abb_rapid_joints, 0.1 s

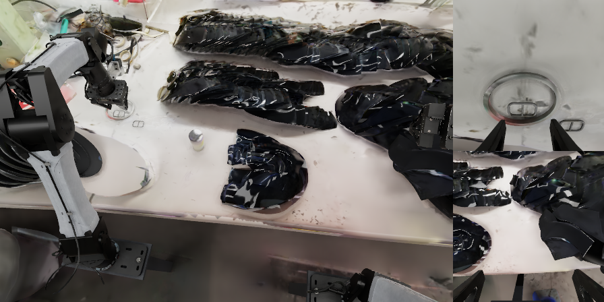R joints -12 78 98 -83 -6 -12, 282 -346 318, 48 0 -88, 1 -100 0, 95. L joints 14 128 101 -63 0 10, 416 403 38, 0 0 -100, 7 -100 0, 49. Camera -7 -20 750, 41 9 -91, 16 -99 -2
T_ROB_R: MoveAbsJ [-12.5,77.5,98.5,-83.0,-6.0,-11.9], vmax, fine, tool0;
T_ROB_R: g_MoveTo 94.6;
T_ROB_L: MoveAbsJ [13.9,128.0,101.3,-63.3,0.0,9.5], vmax, fine, tool0;
T_ROB_L: g_MoveTo 48.8;

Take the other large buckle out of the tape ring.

T_ROB_L: MoveAbsJ [15.0,130.3,102.9,-63.3,-0.1,13.2], vmax, fine, tool0;
T_ROB_L: g_MoveTo 49.5;
